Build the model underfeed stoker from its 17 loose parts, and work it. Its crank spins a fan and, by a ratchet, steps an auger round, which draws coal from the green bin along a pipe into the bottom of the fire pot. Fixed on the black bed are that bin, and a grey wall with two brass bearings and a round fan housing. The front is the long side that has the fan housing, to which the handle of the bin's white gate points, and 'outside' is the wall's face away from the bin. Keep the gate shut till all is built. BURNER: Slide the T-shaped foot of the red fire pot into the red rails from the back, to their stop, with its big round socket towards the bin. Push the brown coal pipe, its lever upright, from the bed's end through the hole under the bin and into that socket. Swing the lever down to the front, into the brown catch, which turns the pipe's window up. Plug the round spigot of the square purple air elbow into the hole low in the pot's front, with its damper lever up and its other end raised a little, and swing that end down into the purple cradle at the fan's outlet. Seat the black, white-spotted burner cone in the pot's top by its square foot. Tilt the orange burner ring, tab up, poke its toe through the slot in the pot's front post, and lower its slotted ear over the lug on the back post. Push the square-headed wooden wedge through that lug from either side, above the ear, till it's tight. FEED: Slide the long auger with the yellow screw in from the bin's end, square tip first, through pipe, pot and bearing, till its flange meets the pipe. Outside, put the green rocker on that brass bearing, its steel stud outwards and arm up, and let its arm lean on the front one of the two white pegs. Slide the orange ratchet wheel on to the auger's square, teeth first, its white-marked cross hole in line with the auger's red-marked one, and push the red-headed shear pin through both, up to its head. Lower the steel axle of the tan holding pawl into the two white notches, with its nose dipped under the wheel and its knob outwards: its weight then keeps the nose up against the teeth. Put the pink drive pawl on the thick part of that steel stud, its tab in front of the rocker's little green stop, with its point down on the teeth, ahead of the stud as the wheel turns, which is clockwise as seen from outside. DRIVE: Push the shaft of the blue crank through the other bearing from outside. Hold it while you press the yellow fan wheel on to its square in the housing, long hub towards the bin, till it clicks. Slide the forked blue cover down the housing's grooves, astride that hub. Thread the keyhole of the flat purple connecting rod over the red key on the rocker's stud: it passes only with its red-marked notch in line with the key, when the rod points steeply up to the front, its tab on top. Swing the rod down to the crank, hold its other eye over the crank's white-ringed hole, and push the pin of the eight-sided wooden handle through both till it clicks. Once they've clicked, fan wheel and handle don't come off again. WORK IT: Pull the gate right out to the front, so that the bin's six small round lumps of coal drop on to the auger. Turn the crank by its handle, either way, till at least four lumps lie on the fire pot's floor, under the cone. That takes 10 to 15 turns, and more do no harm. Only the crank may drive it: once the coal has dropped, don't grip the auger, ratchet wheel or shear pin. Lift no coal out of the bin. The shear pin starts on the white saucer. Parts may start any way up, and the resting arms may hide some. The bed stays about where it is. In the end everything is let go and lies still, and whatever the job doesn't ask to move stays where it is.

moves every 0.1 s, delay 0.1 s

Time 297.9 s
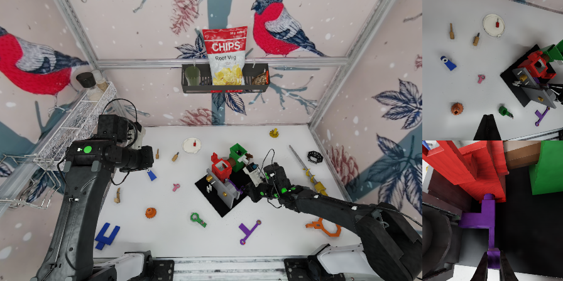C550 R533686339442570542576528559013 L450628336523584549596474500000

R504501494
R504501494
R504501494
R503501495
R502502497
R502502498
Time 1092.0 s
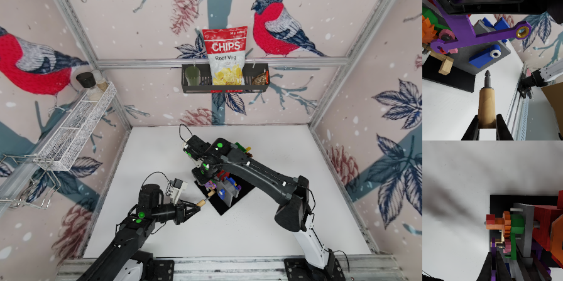C550 R490663341484595525578497562005 L488669310591535523542428444017

R498502496
R498502496
R498502496
R498502496
R498502497
R498502498
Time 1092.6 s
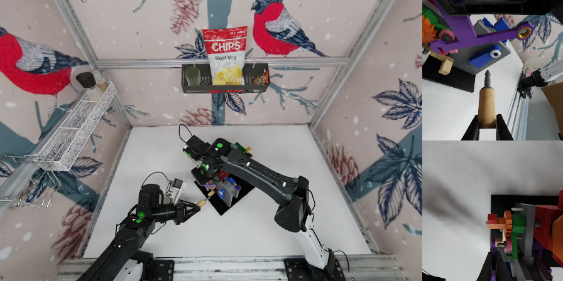C550 R490663341484595525578497562005 L488669310591535523542428444017

R498502498
R499502498
R499501498
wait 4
R502501501
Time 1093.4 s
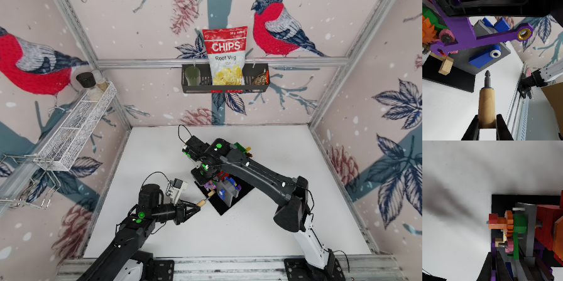C550 R490663341484596525578497562005 L488669310591535523542428444017

R505501503499501499495
R505501504
R507501505
R508501507499502499495
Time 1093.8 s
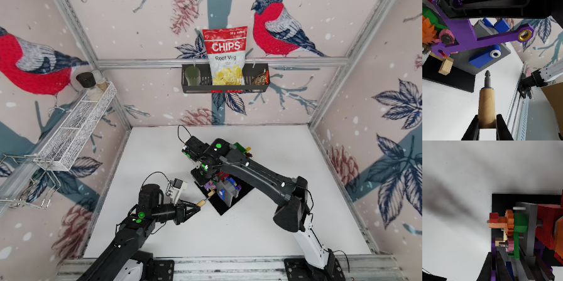C550 R490663340485596524578497562005 L488669310591535523542428444017

R508501506
R507501506
R506500506
R505500505
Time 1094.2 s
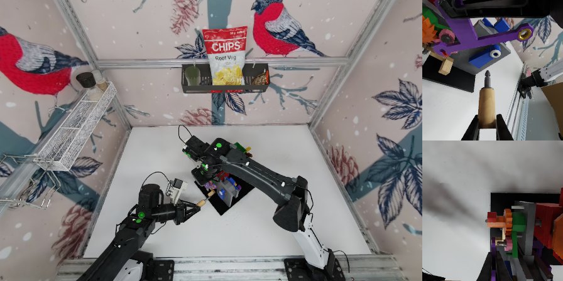C550 R491663341485596524579497562005 L488669310591535523542428444017

R505500505
R504500505
R504501505
R504500505
R504500505
R504501505
R504500505
R504500505
R504500505
R504500505
R503500505
R502500505
R502500504
R502501504
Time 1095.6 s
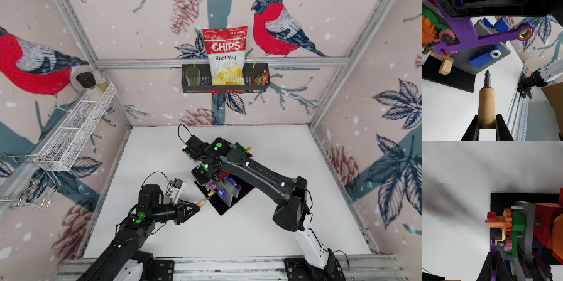C550 R491663341485596524579497562005 L488669310591535523542428444017

R503501504
R503501503
R503500504
R503500503
R503500504
R503501503
